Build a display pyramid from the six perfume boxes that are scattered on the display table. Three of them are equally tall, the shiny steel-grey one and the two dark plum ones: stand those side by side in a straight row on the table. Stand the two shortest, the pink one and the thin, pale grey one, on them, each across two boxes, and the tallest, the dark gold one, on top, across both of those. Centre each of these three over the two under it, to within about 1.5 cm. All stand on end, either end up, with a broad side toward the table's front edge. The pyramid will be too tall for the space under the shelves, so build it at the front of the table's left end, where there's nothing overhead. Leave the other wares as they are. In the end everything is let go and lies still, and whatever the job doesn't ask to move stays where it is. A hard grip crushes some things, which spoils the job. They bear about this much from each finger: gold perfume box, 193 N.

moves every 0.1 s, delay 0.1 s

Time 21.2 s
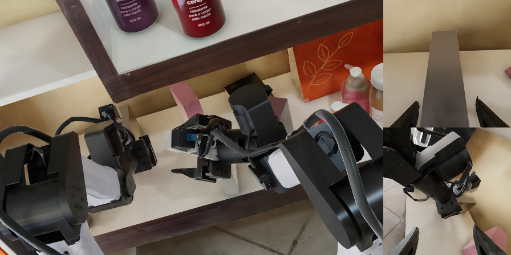C546 R442674398406521529516453587066 L408702431487553584599500514068

L499494503
L500497501
hold
hold
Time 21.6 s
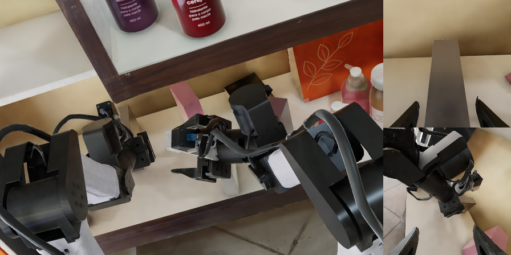C546 R442674398406521529516453587066 L407701432488550586599500514068

L501501499499500500460
L501501499499500500460
L501500499500500500460
L501501499499500500469
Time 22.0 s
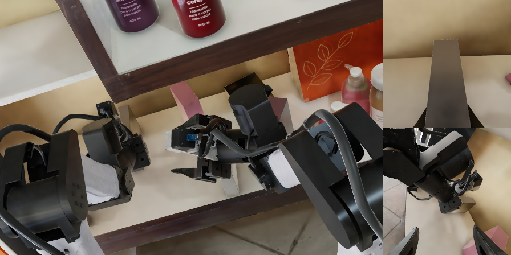C546 R442674398406521529516453587066 L407701433488550586599500514031

L501501499499500500470
L501501499500500500470
L501501499500500500470
R492506496503492499500 L503491501501499494490
R485512492506485499500 L505481503503498489490
